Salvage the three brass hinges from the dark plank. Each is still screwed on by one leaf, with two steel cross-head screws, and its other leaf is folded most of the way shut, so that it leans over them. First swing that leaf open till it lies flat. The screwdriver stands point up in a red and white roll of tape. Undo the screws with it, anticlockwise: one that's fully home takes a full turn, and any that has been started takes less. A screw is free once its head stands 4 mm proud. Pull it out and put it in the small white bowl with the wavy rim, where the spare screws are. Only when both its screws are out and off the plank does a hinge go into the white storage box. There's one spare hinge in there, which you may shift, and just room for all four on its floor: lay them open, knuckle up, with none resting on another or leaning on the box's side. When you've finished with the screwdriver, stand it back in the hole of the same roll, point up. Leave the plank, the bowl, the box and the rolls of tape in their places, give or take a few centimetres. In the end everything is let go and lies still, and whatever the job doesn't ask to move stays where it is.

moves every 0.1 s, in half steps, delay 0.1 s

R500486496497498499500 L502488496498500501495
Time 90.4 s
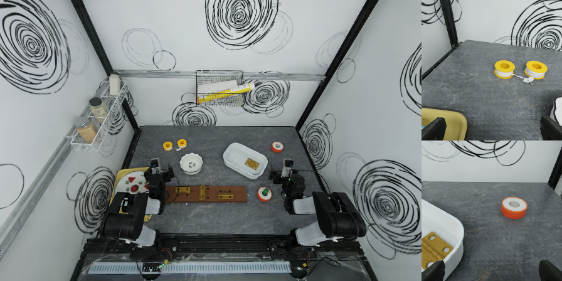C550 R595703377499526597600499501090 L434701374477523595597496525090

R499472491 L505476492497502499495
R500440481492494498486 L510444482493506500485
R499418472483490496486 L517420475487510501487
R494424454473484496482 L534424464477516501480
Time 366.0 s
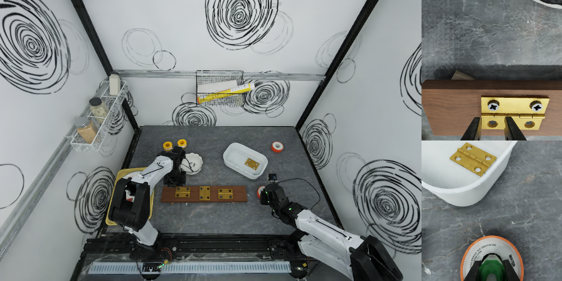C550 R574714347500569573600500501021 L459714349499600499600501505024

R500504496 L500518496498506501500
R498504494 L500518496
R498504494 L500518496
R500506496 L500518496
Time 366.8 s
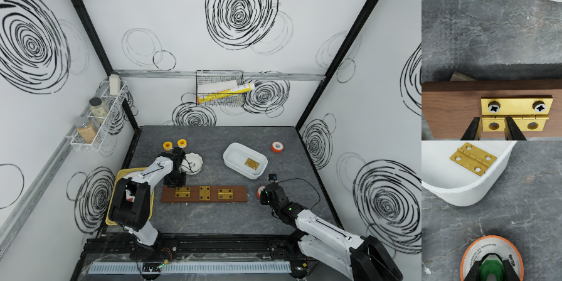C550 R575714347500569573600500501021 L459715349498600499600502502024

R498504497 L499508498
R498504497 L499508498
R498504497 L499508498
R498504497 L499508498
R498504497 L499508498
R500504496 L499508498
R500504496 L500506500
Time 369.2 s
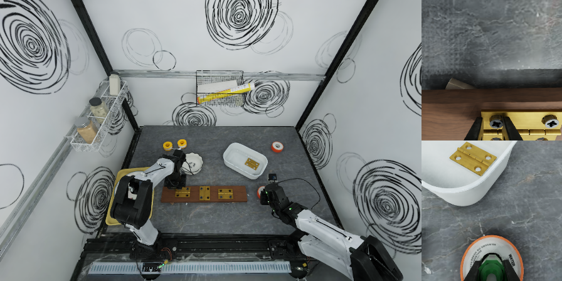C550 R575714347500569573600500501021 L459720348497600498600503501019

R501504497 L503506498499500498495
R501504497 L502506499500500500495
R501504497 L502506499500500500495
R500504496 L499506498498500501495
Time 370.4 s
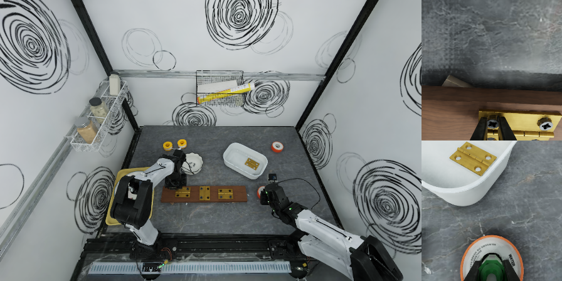C550 R575714347500569573600500501021 L460720348499600497599501514012

R501504497 L497486502501436502500
R501504497 L497484502501436502500
R500504496 L497480502501436502500
R501504497 L497476502501436502500
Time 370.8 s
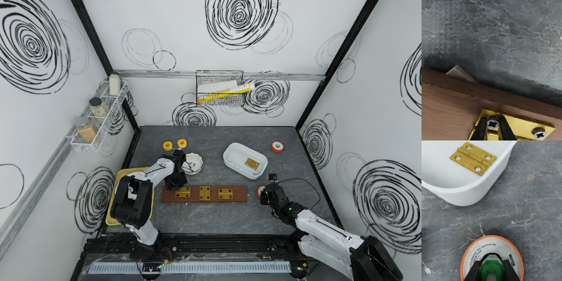C550 R575714347500569573600500501021 L460720348500600497591501541012

R501504497 L497472502501434502500
R501504497 L497464502501434502500
R501504497 L497458502501434502500
R501504497 L497462502501452502500
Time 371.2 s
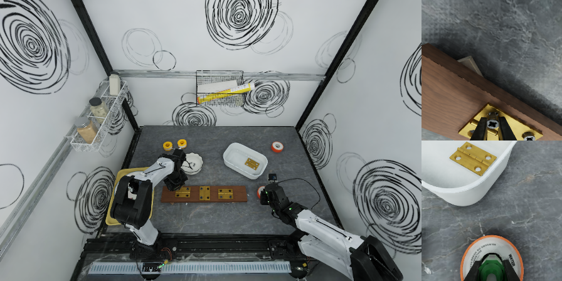C550 R575714347500569573600500501021 L460718348500600496575502566012

R501504497 L497470502501470502500
R500504496 L496476500504482502500
R500504496 L497478502504490502500
R501504497 L497478502504492502500
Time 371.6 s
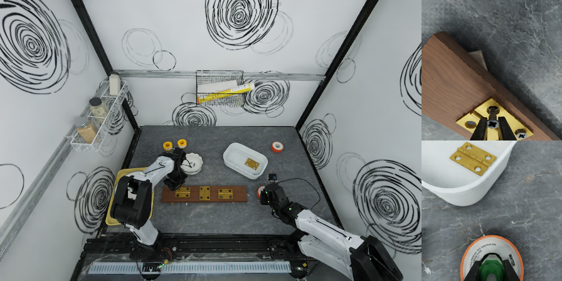C550 R575714347500569573600500501021 L459717347500600495565503576012

R501504497 L497478502504494502500
R501504497 L497478502504496502500
R501504497 L497478502
R501504497 L496478505
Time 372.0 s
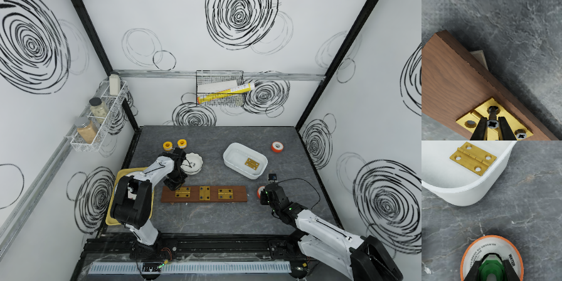C550 R575714347500569573600500501021 L459717347500600495564504577012

R501504497 L498478504
R501504497 L498478504
R501504497 L498478504
R500504496 L498478504
R500504496 L498478504
R501504497 L498480504
R501504497 L497484502
R501504497 L497490499
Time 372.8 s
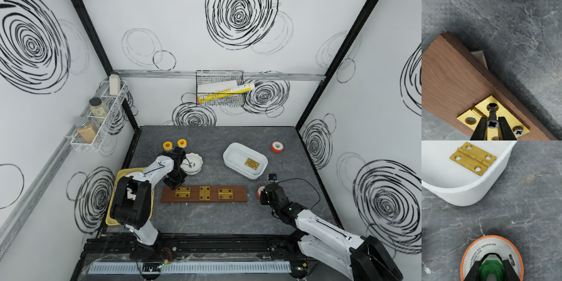C550 R575714347500569573600500501021 L459715348500600496563503578012

R501504497 L499496498
R501504497
R501504497
R501504497
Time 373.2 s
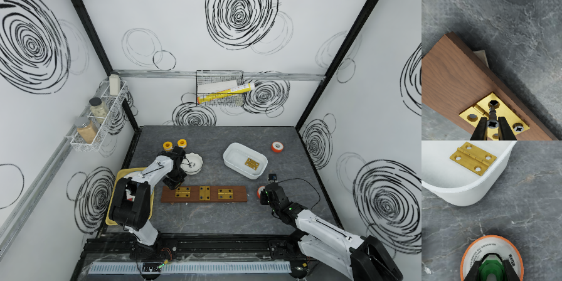C550 R575714347500569573600500501021 L459714348499600497563503578012

R501504497
R501504497
R501504497
R501504497
R500504496500500500525 L502492503
R501504497500500500525 L502482506
R501502497500500500521 L508470523
R500494507506502501500 L512462537
R498490511508502502500 L518472557
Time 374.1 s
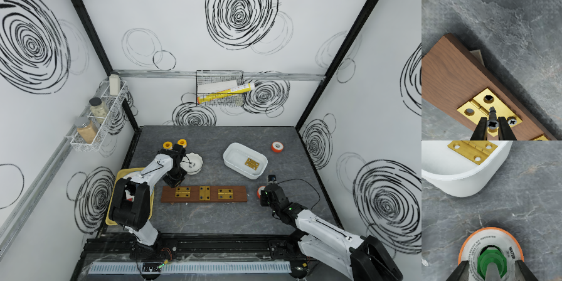C550 R575717345499572569600499502045 L460710350500600499563501578012

R499486513511502502500 L522494567491500501500
R497484514512502504500 L524514570488500503500
R497484514512502504500 L524518570488500503500
R498484516512502504500 L515518542489500502500
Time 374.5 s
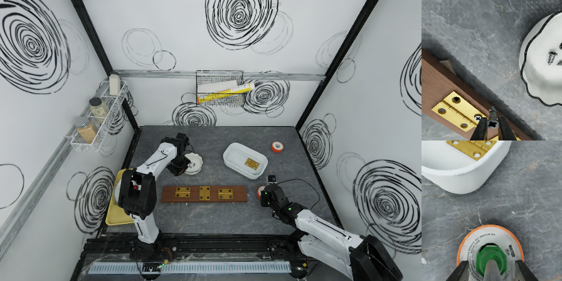C550 R575717345500573569600499502045 L464705364500600501563499578012

R499474510512504504500 L515516545491498501500
R498466504512504504500 L516518551489498502500
R496466505512502504500 L515520545491500501500
R497444495514504503500 L517528549491500501500
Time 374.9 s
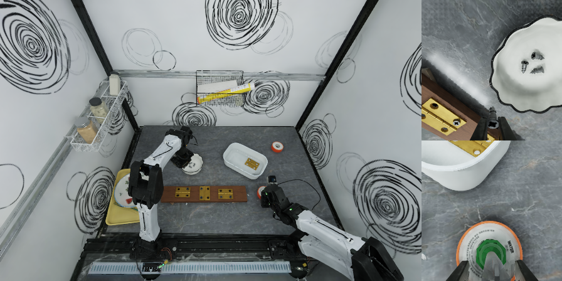C550 R575717343499573568600498503045 L467704374500600502563498578012

R497424485514506503500 L519528547488500503500
R497398481515506505500 L521534558491500501500
R503388479515510505500 L519548552491500501500
R513400475510512501500 L512560530487500501500
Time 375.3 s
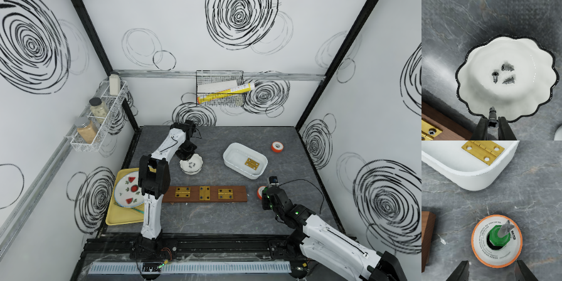C550 R573708339495572569600500506045 L470705384501600503563498578012

R519408471506512498500 L511568528488500503500
R522408472505510497500 L513578532489500502500
R522416479506510498500 L512576526491500501500
R521426489503504498500 L510570522493500500500
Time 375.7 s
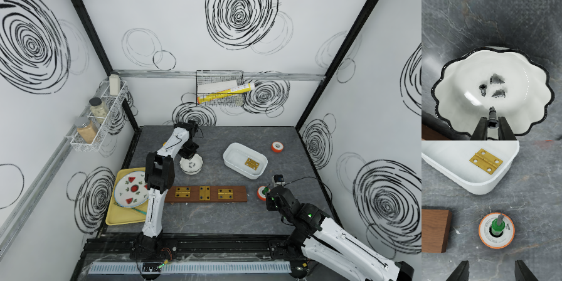C550 R573695334495572569600501507045 L472712389500600499563501578012

R525438498499498498500 L509560521
R523446506496490498500 L507544519
R518450512493480500500 L505536516
R507454515493472500500 L504532509497500499514
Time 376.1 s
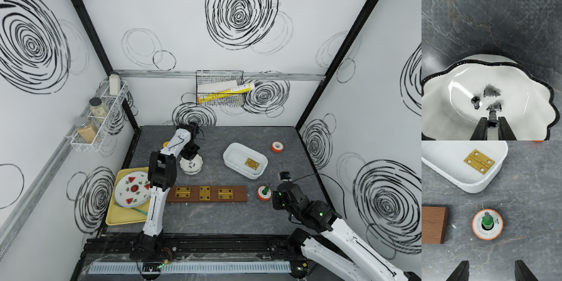C550 R578687332497576565600499506045 L472717391499600498563502578012

R500456514493466500500 L504532507496500500512
R491462515496468500500 L504534507496500500507
R488464515500470500500 L503534505
R485470514506478501500 L502536503
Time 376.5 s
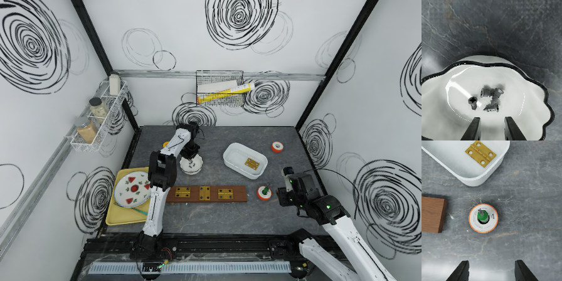C550 R581684332492582556599500515045 L473716392500600499563501578024

R488472515510486501500 L502536503
R492472517513492501500 L501518497
R494470520516496502500 L500500493
R495468522516498502500 L496480476493506500500
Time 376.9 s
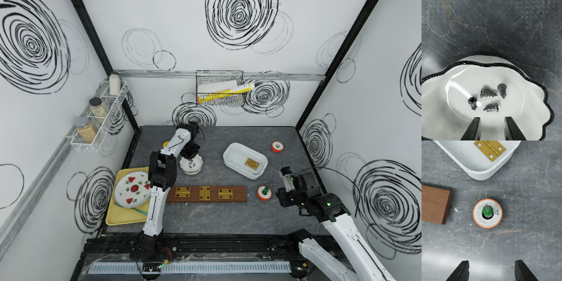C550 R580685331488584552598500522045 L473716392500600499563501578024

R496468524517500501500 L496462460493512500500
R496468524517500501500 L496468438496526500500
R496470524518500503500 L497474421497538499500
R499470524518500503500 L498488416499548498500
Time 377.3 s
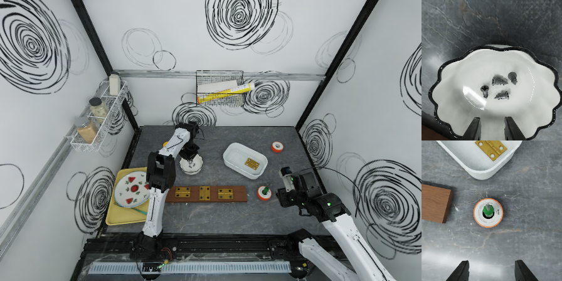C550 R580684331488585552597500523045 L472712386499600496567504574024

R499470524518500503500 L501500428503552498500
R496470524518500503500 L503510434503554498500
R496470524518500503500 L505514437505556497500
R497468525518502503500 L503512438505556497500
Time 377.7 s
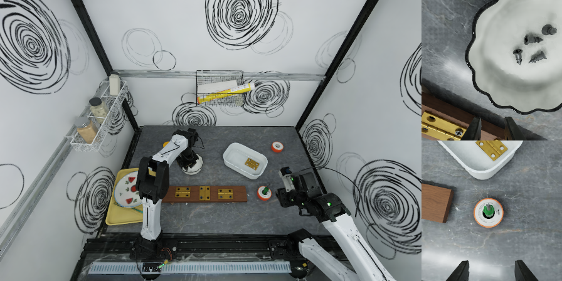C550 R580685331488585552597500523045 L471710371498600494583505556024

R497470525518502503500 L503510438505556497500
R497470525518502503500 L502510440505554497500
R497468525518502503500 L503512446505550497500
R499470524518502503500 L503512460503540498500
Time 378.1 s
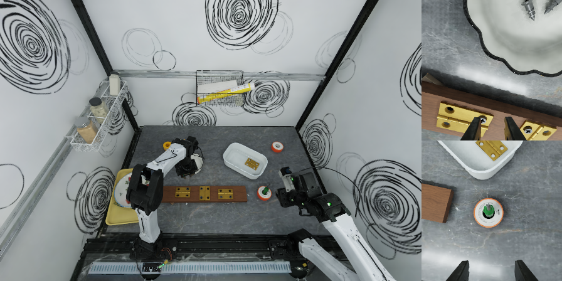C550 R580684331488585552597500523045 L471710359498600496594504533024

R499468524518502503500 L503518472503534498500
R497468525518502503500 L502524477503530498500
R497470525518502503500 L501528476502528499500
R497468525518502503500 L503524482502524499500
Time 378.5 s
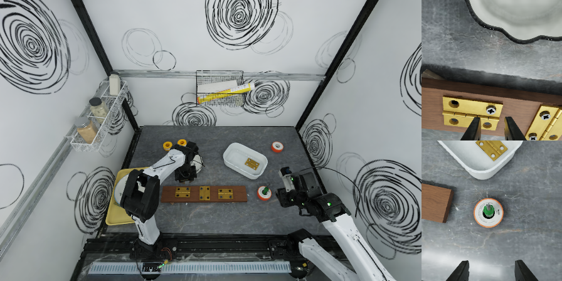C550 R580684331488585552597500523045 L471712353498600497598503518024

R499468524518502503500 L504520488503520498500
R499468524518502503500 L502518489502518496500
R497470525518502503500 L500520488501516497500
R497468525518502503500 L502520489501516497500
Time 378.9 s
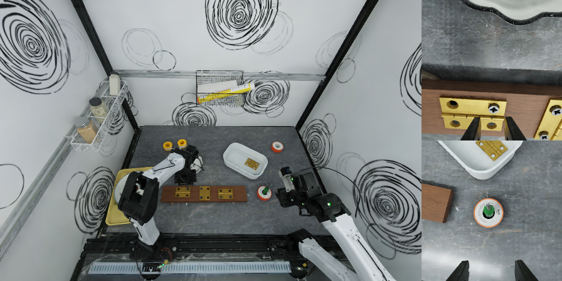C550 R580684331488585552597500523045 L471714350497600497600503509024

R497468525518502503500 L502520489501516497500
R499470524518502503500 L503516491501512497500
R497470525518502503500 L504512495501508497500
R497468525518502503500 L504508500501506497500
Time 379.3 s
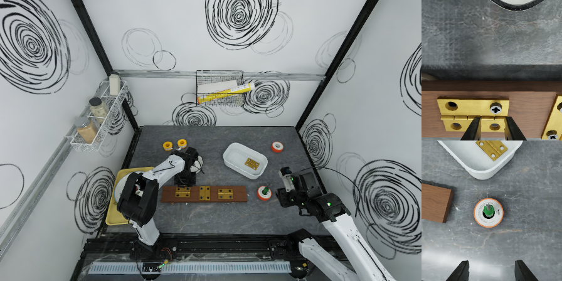C550 R580684331488585552597500523045 L471715349497600497600503504024

R497470525518502503500 L503510498
R499470524518502503500 L503510498
R497468525518502503500 L503510498
R497470525518502503500 L503510498
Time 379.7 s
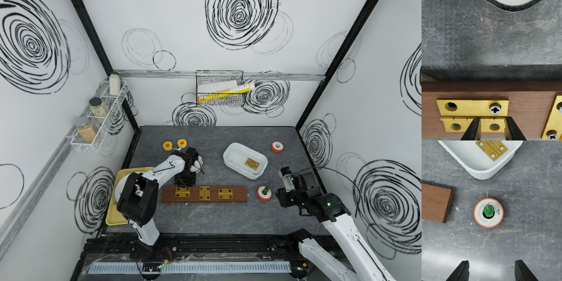C550 R580684331488585552597500523045 L471715349497600497600503503024

R497468525518502503500 L503510498
R499470524518502503500 L501508497
R499468524518502503500 L501506497
R497470525518502503500 L502502499
